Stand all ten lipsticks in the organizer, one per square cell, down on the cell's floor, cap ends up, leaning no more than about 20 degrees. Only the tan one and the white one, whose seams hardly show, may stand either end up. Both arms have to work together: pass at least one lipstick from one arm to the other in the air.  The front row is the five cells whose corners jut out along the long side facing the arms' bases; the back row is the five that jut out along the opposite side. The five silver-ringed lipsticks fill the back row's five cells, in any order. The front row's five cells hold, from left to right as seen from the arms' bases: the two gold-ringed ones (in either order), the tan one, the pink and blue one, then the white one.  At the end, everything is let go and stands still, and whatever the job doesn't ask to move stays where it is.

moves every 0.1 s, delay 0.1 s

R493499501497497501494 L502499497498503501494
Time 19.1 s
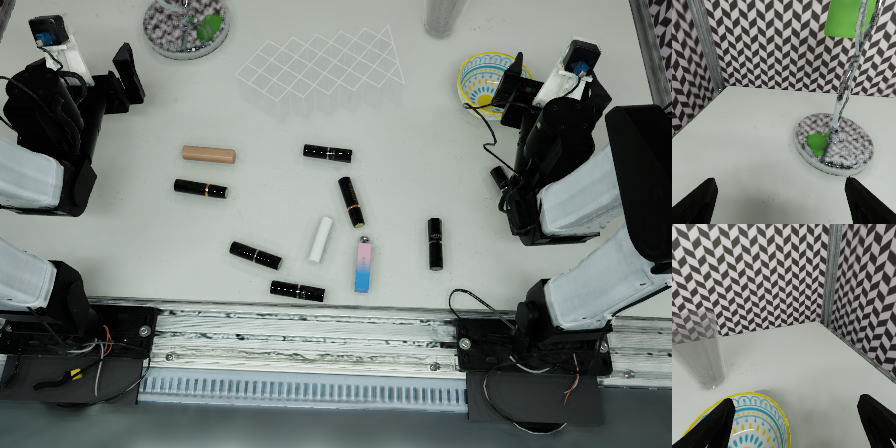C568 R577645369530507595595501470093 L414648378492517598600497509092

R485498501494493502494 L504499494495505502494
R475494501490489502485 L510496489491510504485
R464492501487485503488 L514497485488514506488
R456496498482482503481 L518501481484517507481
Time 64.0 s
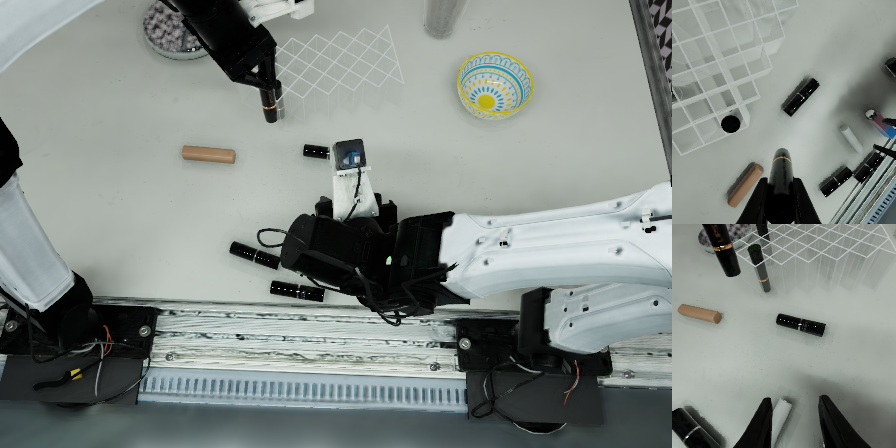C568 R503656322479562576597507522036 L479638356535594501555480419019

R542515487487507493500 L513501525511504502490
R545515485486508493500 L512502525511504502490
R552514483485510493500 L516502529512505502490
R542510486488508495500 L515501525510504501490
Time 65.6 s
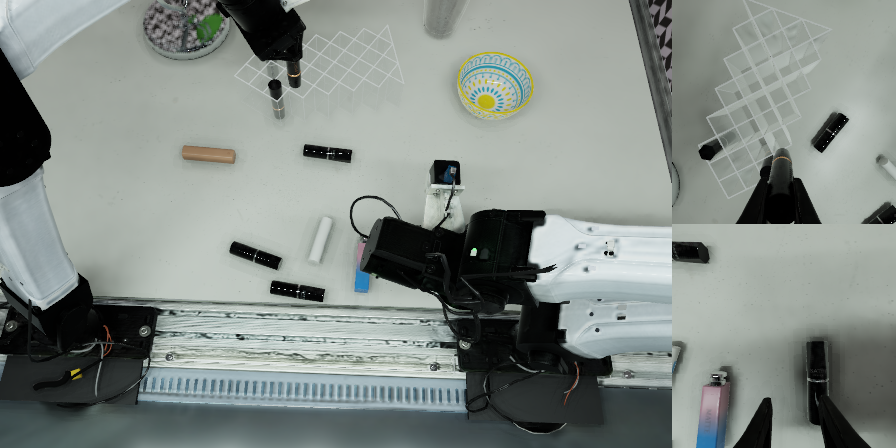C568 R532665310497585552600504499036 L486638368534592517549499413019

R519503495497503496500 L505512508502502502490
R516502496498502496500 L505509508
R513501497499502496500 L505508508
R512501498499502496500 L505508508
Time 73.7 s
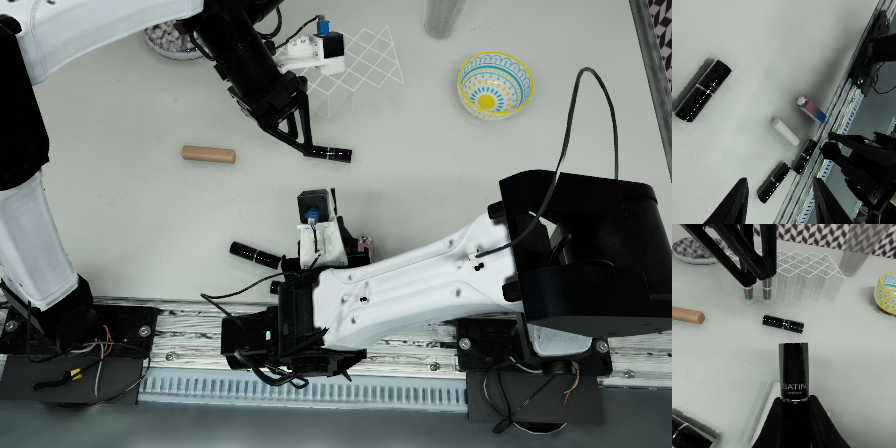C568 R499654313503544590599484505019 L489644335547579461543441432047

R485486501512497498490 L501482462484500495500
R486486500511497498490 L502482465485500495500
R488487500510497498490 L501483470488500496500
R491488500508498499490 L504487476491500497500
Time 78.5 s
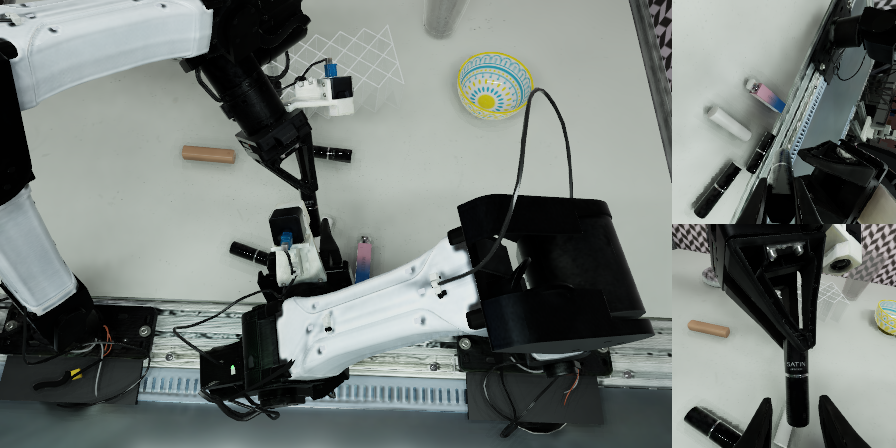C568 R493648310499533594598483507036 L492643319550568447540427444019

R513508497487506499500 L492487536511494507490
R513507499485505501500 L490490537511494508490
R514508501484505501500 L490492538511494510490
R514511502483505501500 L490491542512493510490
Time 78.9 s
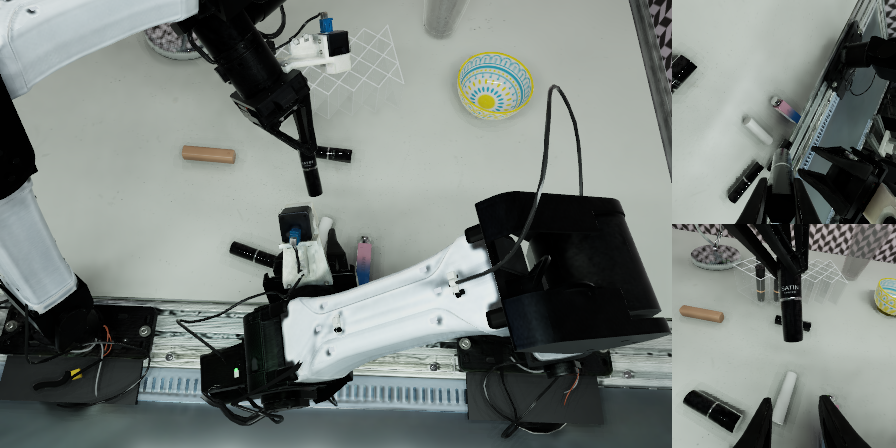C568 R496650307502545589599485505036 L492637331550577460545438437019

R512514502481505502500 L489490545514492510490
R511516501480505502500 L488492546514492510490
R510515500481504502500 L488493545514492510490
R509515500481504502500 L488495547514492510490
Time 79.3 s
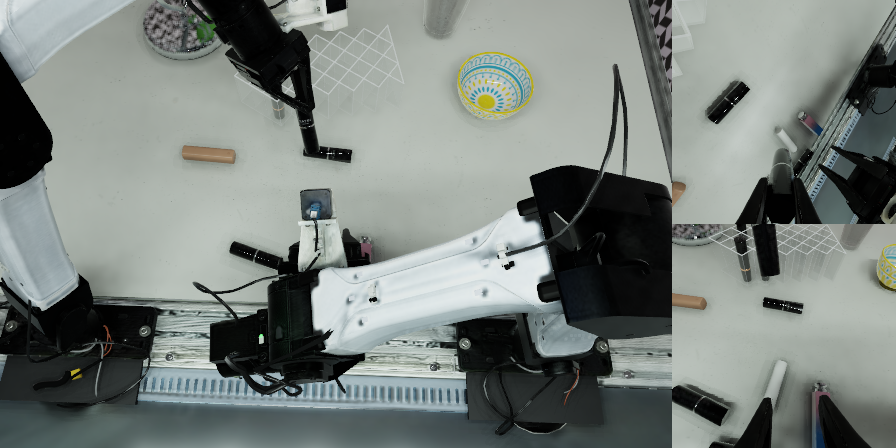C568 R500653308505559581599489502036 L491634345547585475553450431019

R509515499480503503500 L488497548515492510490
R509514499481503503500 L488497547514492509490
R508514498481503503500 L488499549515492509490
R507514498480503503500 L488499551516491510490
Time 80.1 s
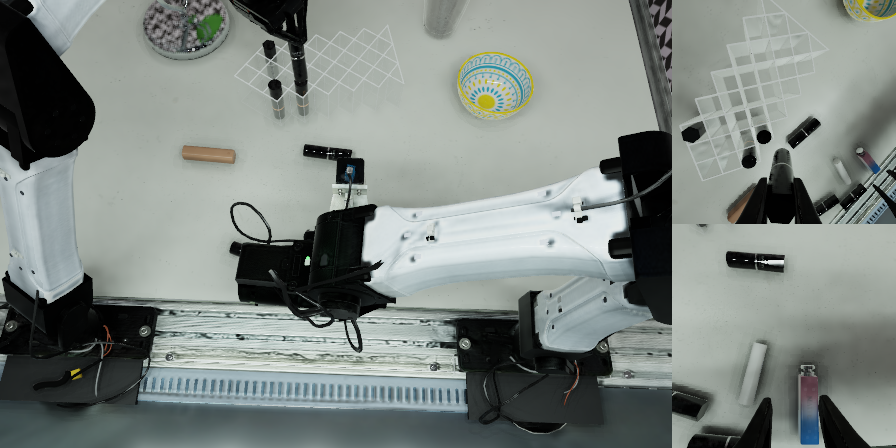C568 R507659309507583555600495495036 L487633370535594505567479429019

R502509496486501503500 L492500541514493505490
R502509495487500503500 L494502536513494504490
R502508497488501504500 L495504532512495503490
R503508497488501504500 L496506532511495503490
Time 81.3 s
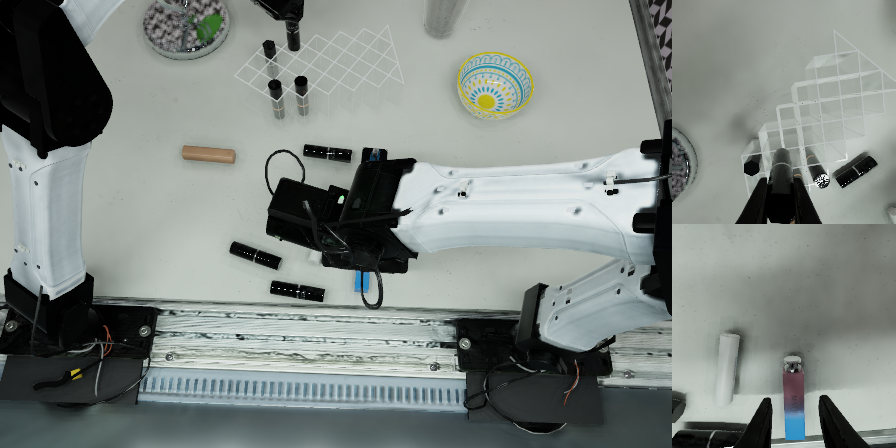C568 R511665309505595530599498490036 L486639385525594524573498432019

R499502499496500503500 L497503513504498500490
R498501498497500502500 L497501512504498500490
R498500499498500502500 L497501511504498500490
R498500500 L497501511504498501490
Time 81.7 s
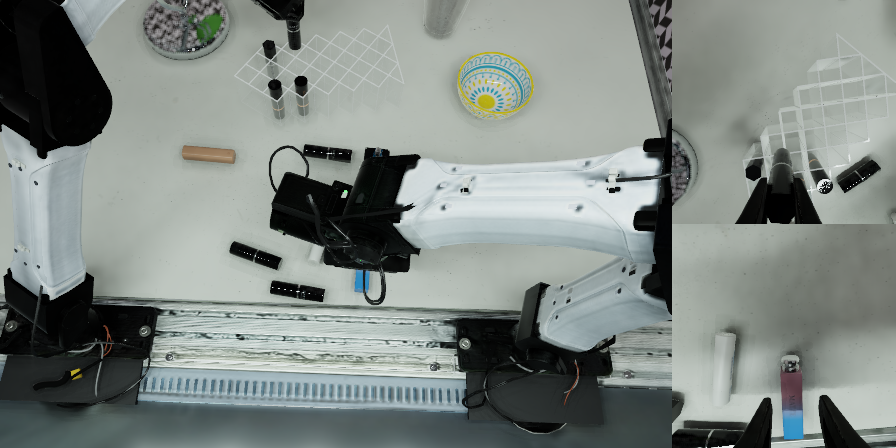C568 R512665308504596527599498490036 L486640386526593525574498432019

R498500500 L497500511504498501490
R498500500 L498499510504498500490
L498499507
L499500504
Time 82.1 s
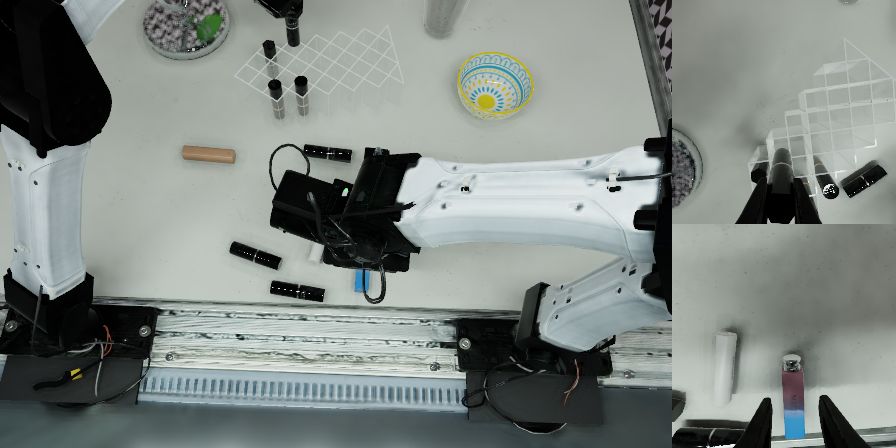C568 R511665308503596526599499490036 L485640388525593528574500433019

L500501501
hold
hold
hold
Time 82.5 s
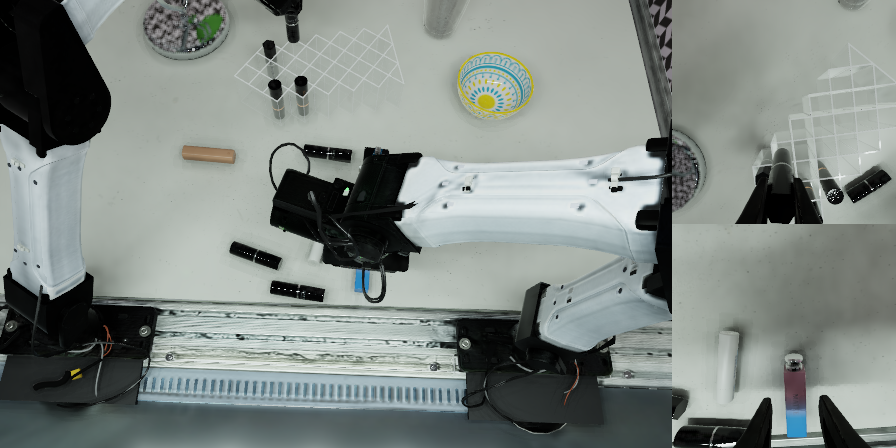C568 R511665308503597526599500490036 L485640389525592530575501434019

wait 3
R500502500
R500505499500499500500 L500501499
R499509498 L500501498
R499512498 L499502498
R498514499 L500501499
R498517500 L500499499
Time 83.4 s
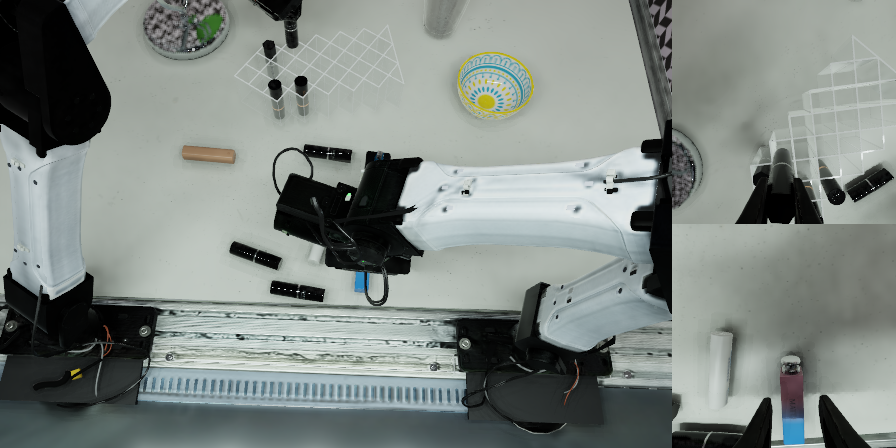C568 R512668308502597526599500490036 L484642389524593528575500434019

R498517501 L501497501
R497517502 L501497501503500499490
R497514502 L501496501503500498490
R497512501 L501498500
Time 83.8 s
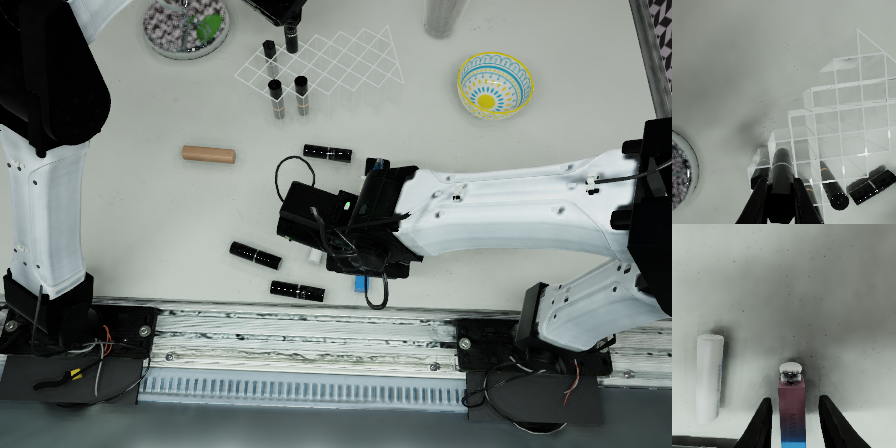C568 R512671308502597526599501490036 L484644388524593527575500434019

R498509501 L501501501
R499507500 L501504501
R500506500 L501507502
R501506500 L501510502
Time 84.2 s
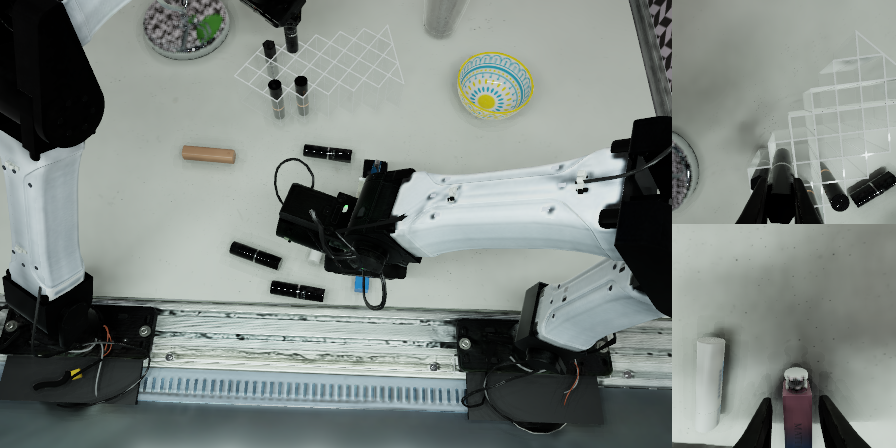C568 R511673308501596527600502490036 L484644388525592529575501434019

R501506500 L501510502
R501505499 L501510502
R501504499 L501506502
L501505502
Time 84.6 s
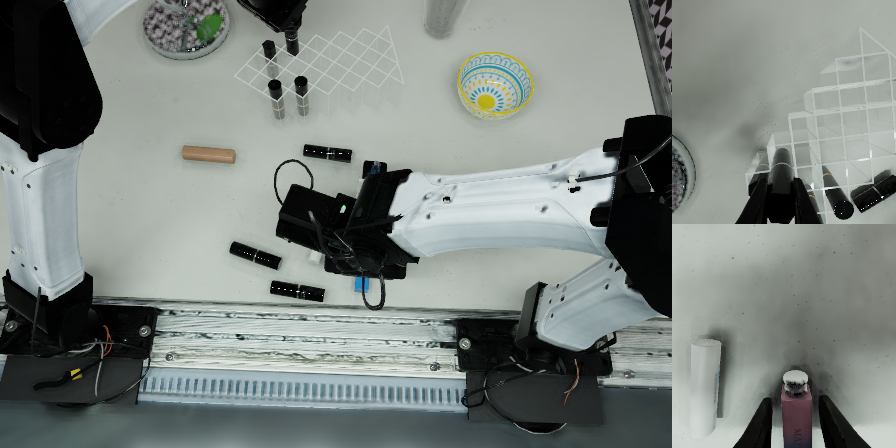C568 R511674309502596526600501490036 L484646388525592529575501434019

L501505502
L501503502
L501503502
L501503502
L501503501
L500503501
L500502501
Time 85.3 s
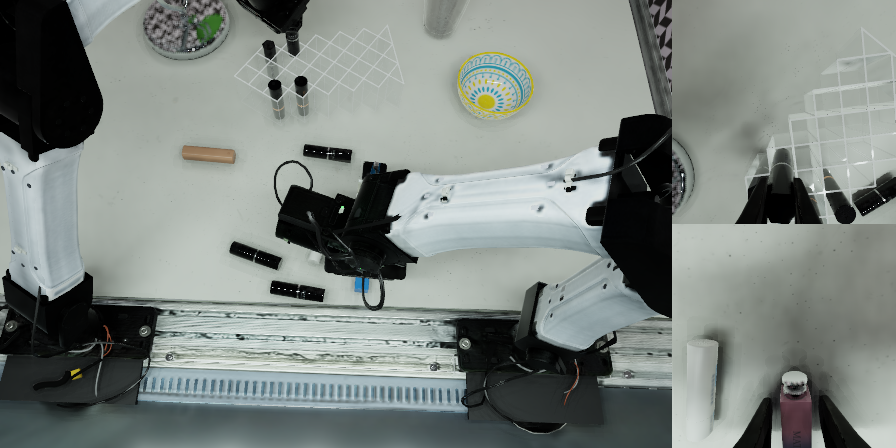C568 R511674308502597526600500490036 L485647389525592530575501434019

hold
hold
hold
hold
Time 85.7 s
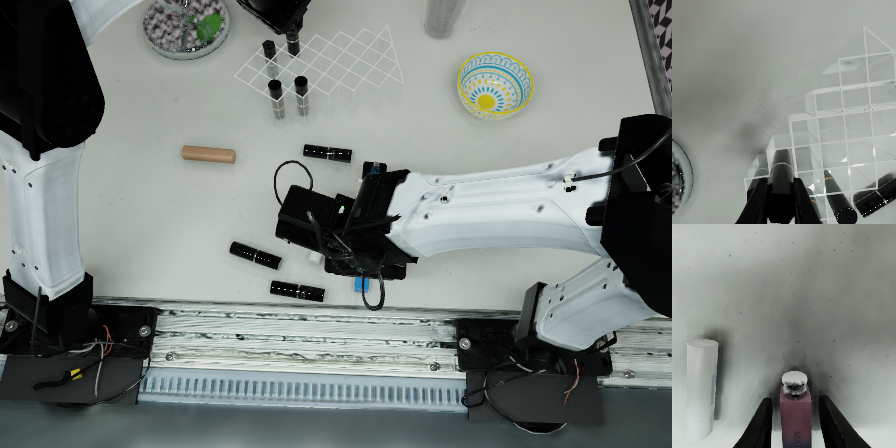C568 R511674308502597526600500490036 L485648389525592529575501434019

hold
R500500500500500500491 L500503500
R500500500500500500491 L500507501
R500500500500500500476 L500512501
R500500500500500500481 L500515501
R500500500500500500491 L501517501500500501490
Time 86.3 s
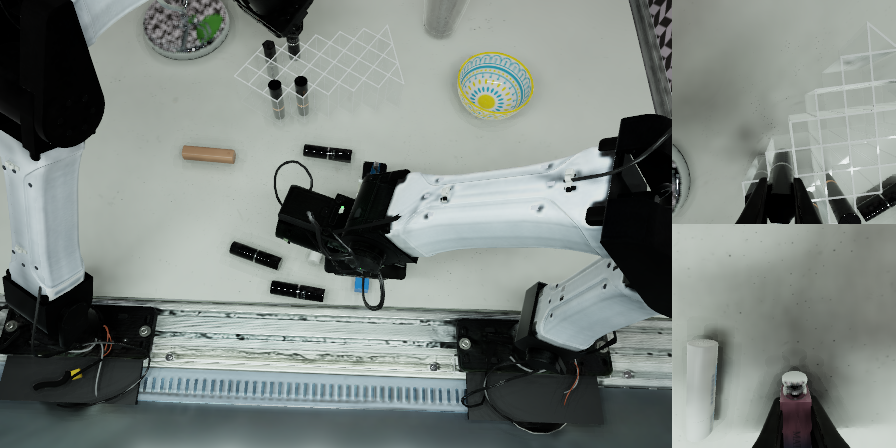C568 R511674308502597526600500490019 L485650389525592529575500434019

R500500500500500500491 L501518502
R500500500500500500491 L501515502
L501512501
L501507501
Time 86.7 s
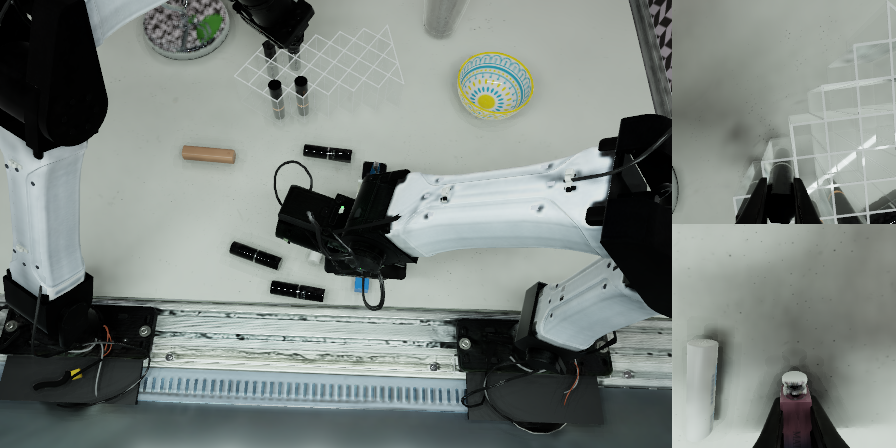C568 R511674308502597526600500491018 L485655389524593528575500434019

L501504501
L501502501500500500514
L501502500500500500512
L500502500500500500509
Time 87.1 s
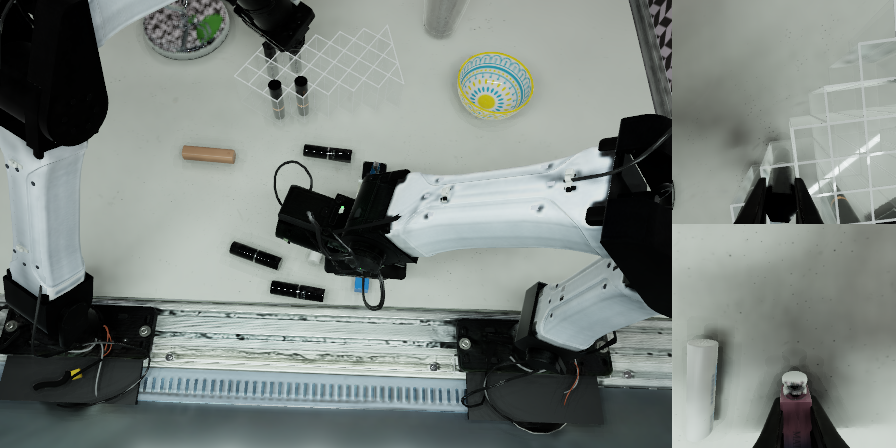C568 R511674308502597526600500491018 L485657389525593529575500434025

hold
hold
hold
L500494498
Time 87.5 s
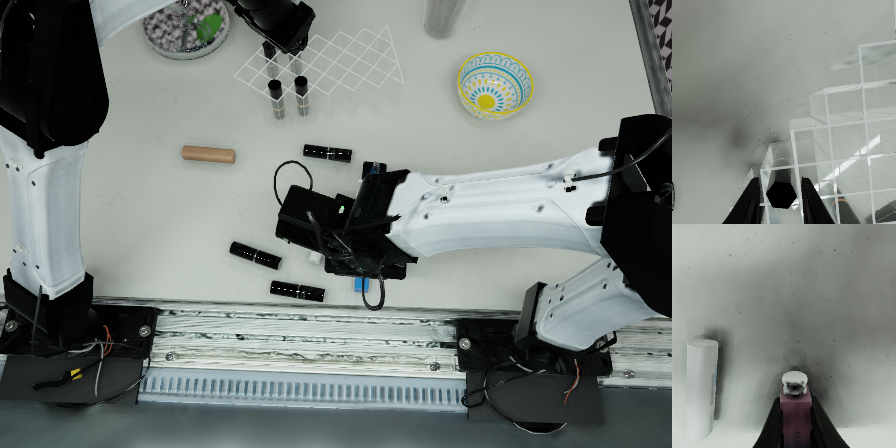C568 R511674308502597526600500491018 L485657389525592529575501434030

L499487498
R500493500 L501476494500501500500
R501486501 L503466491502501499500
R503477506498502502490 L505460481507502496505
R504468511496503504490 L505457472512502494505
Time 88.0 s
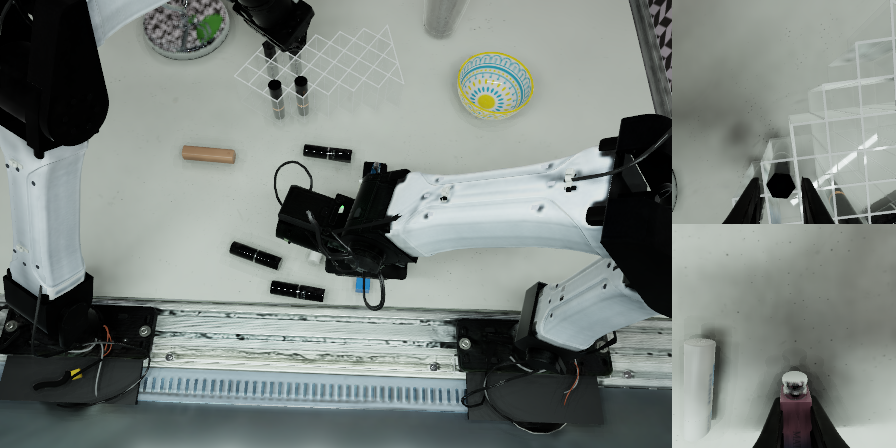C568 R512674308504597525600499490018 L484655388524593528575500434031

R506464518494506507490 L508456461518502491510
R508466521491506508490 L513458461522502488507
R508474516491505507490 L514465473521501488500
R506477516489505507490 L514467478522500487506
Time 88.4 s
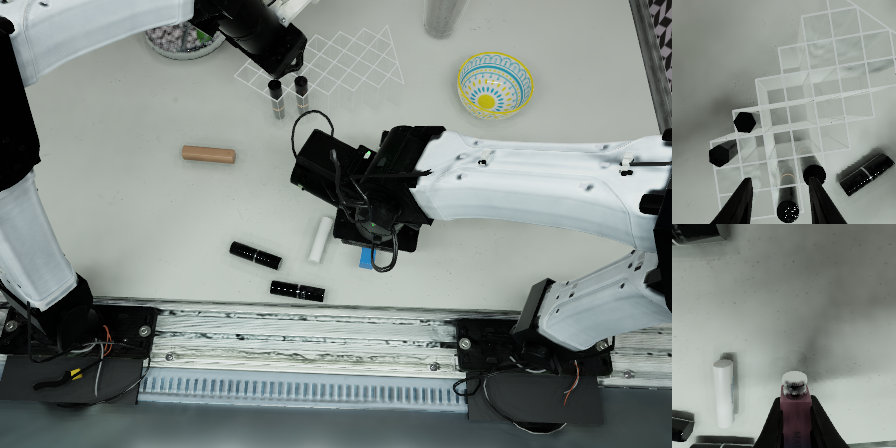C568 R514665315499598520598505480018 L483649373529588536573504432041

R503476517488505509490 L514468478524500486506
R500477517489504510490 L512470476522500487500
R497477518489505510490 L513465475523500486500
R495480516487505510490 L514462477524500484500
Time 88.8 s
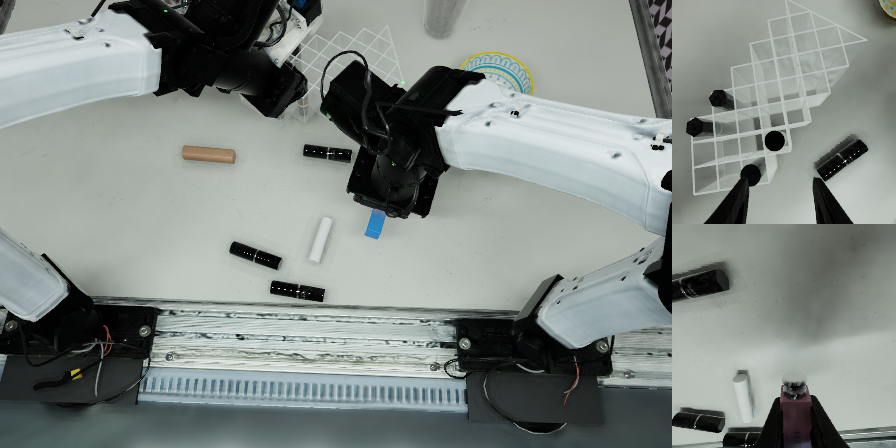C568 R517659323492599511594511469018 L485647362537579548572508431046

R492481514487505509490 L511466477522500486500
R489480516487506510490 L511466474522500486500
R486478515486507511490 L512464473523499485500
R485480513488506510490 L510467475521499486500
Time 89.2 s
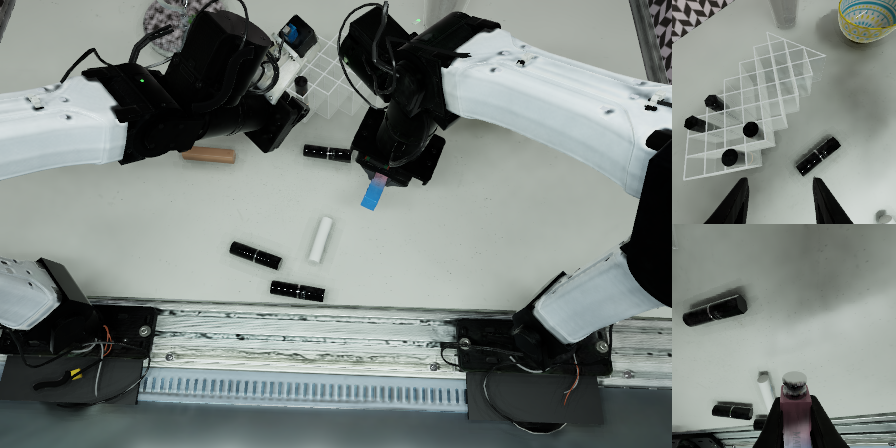C568 R515655330484599501590515459018 L487643351546566559571513430046

R480478514487508511490 L508466474521498485500
R476476514485509511490 L507465473522497484500
R478479512487508510490 L505468478519497486500
R475478512486509510490 L504469482517497486500
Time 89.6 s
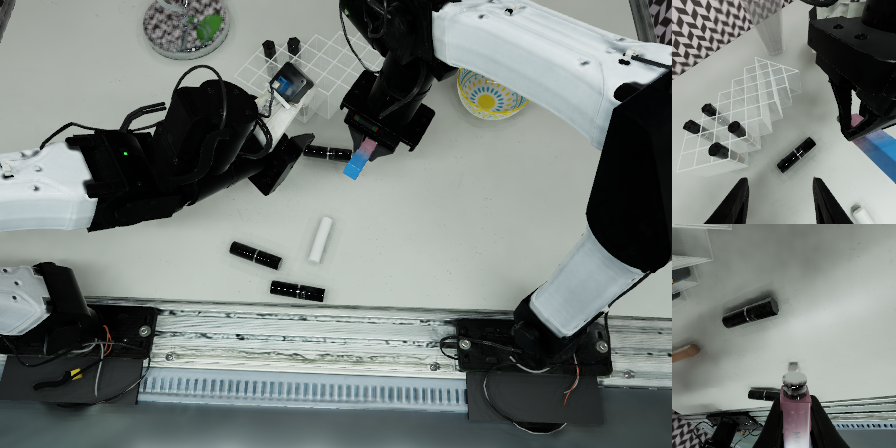C568 R510650336475597493586518452019 L488640340553553567570518431046

R474479509485510510490 L503468488515496487500
R475480508487509509490 L502473490513497489500
R477482506488508508490 L502476495509498491500
R481484502489507507490 L501479503507497493500
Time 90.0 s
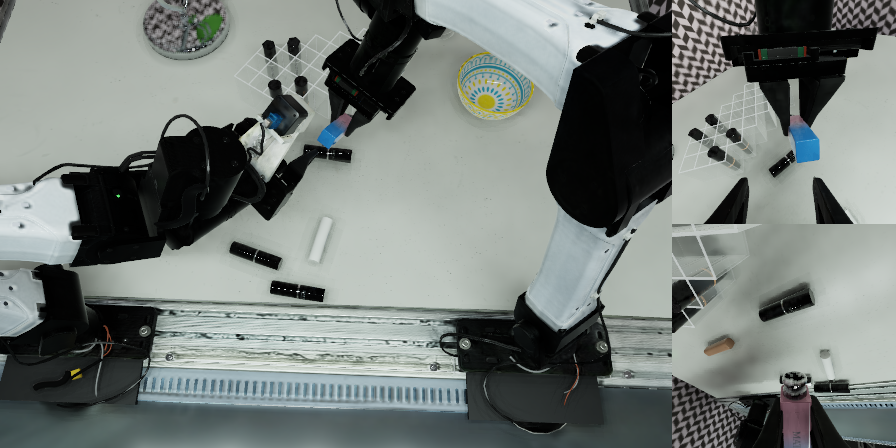C568 R502645343464592485578521442019 L490637333557539572571521433046

R483485503491506506490 L501482505505497494500
R490489500493505504490 L504486508504499495500
R495492498495503503490 L506490510504499496500
R498493497496502502490 L507491508503500497500
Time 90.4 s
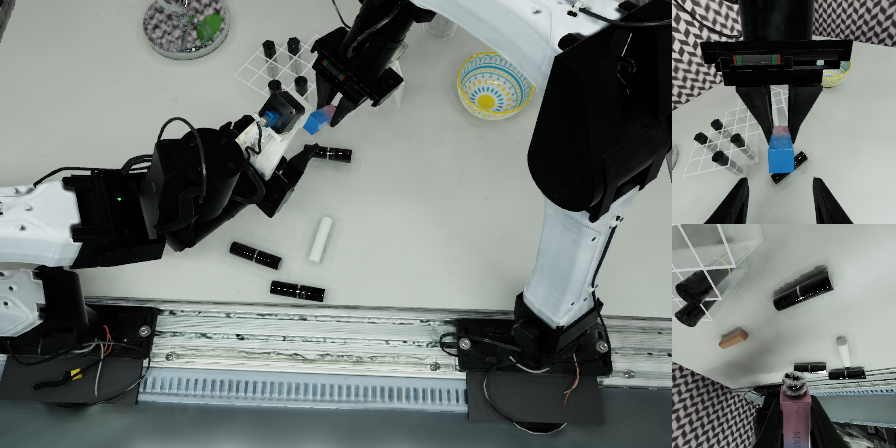C568 R498642345460590481575520437019 L490635334557536574573521435046

R498494498497501502490 L507489508503501496500
R498494498 L508485508503501495500
R497494499 L509485509504501495500
R498495499 L509485507504501496500
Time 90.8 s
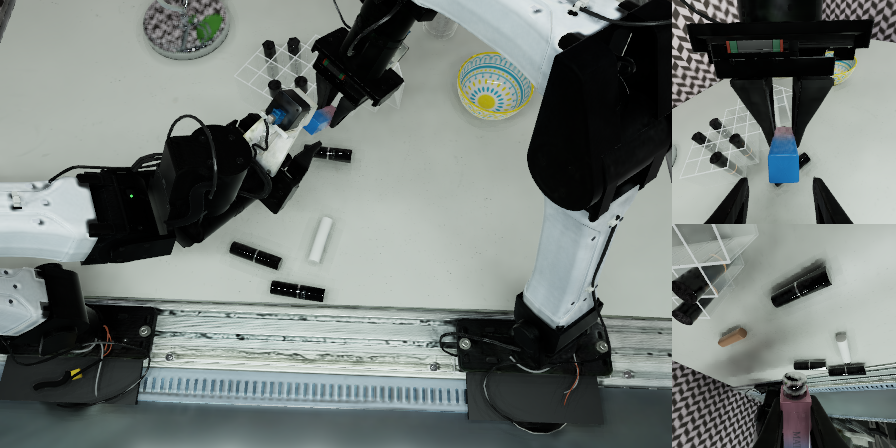C568 R498642345459589480574520436019 L491637336555536575573521435046

R498497499 L510483507504502495500
L510481508504502495500
L510480507504501494500
L509479505504501494500
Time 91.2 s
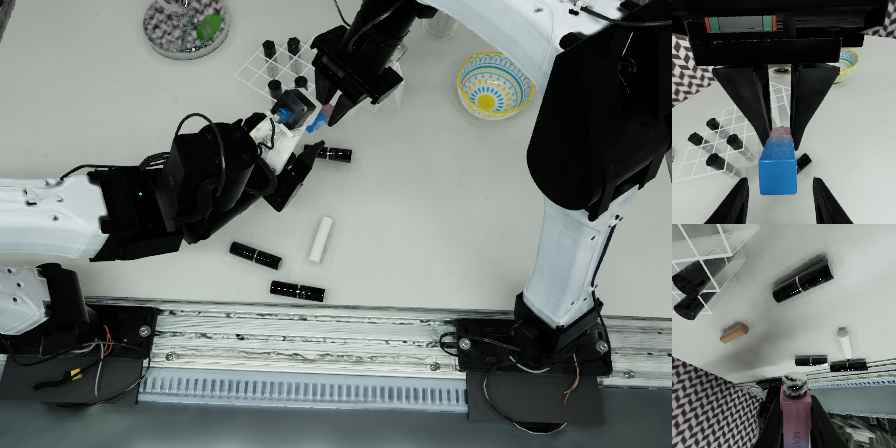C568 R497641344458588479573520435019 L492639338555537575573522435046

L508478503504501494500
L507478503504501494500
L507479503504501495500
L507479503504501495500
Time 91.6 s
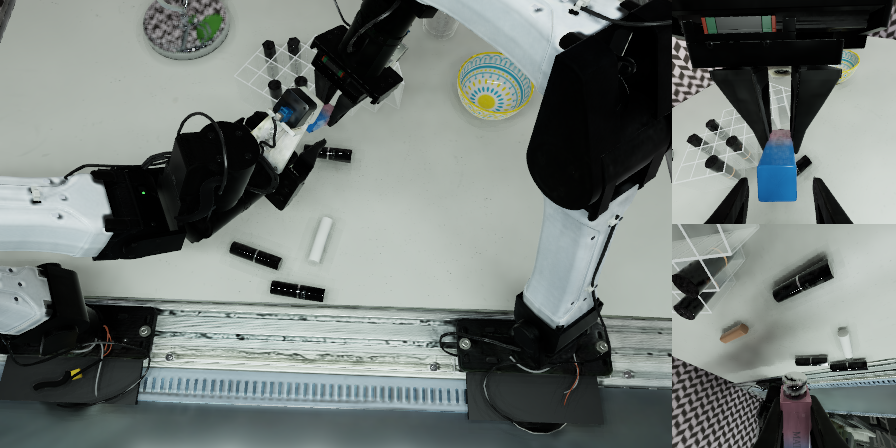C568 R497641344458588479573520435019 L492639338555537575573522435046

L506481502503501496500
L504487501502501497500
L501493500
L500497500
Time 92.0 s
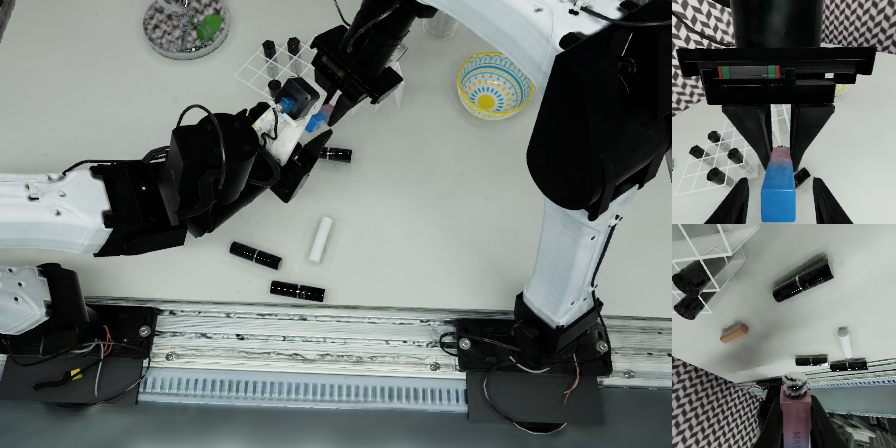C568 R497641344458588479573520435019 L494635339557533575574520435046

L499498500
hold
hold
hold
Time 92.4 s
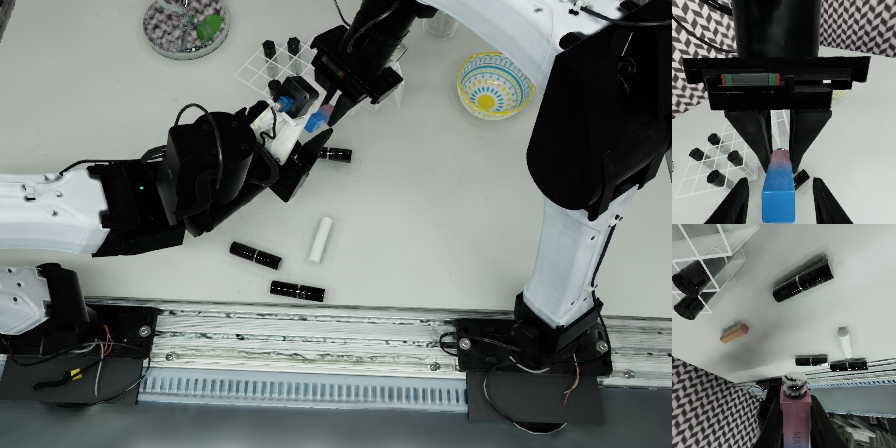C568 R497641344458588479573520435019 L494633338558532575573520435046

hold
hold
L500501500500500500462
R501500500 L501500500500500500462
L500499500500500500480
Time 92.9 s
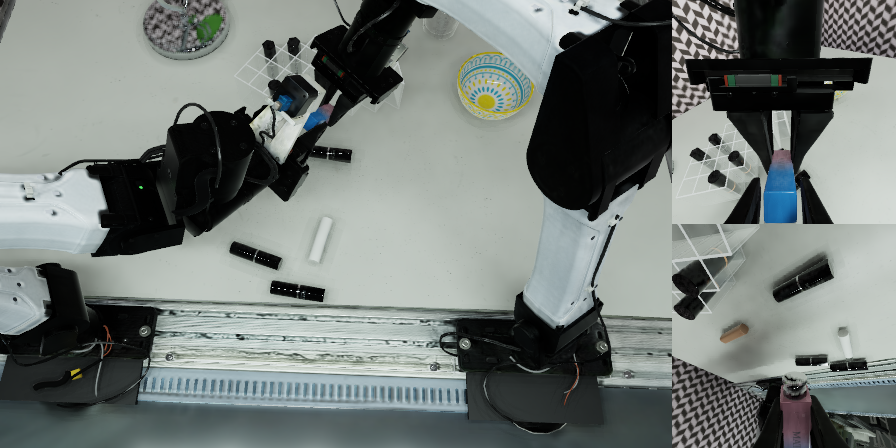C568 R497641344458588479573520435019 L494633339558531575574520435024

L501499500500500500491
R500500500500500500519 L501500500500500500491
R500500500500500500519 L501500500500500500491
R500500500500500500514
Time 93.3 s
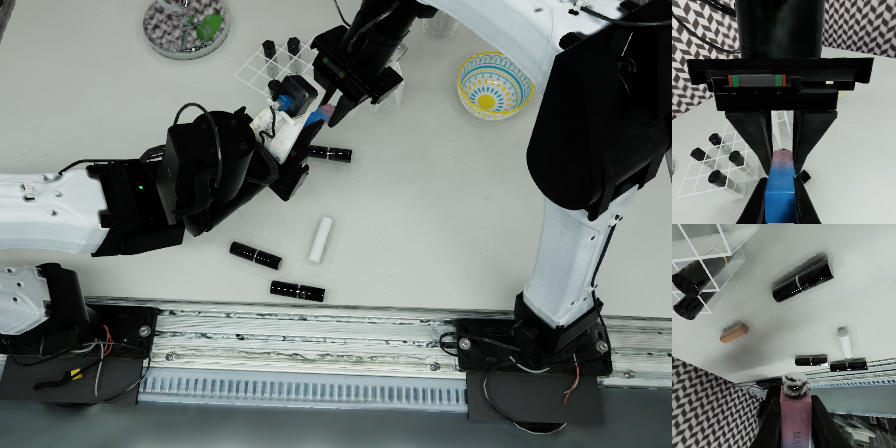C568 R497641344458588479573520435022 L494633339558531575574520435019

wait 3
R503495502
R506490503 L500499500
R515484504 L501500503497500501490
R524482502 L502500506495499501490
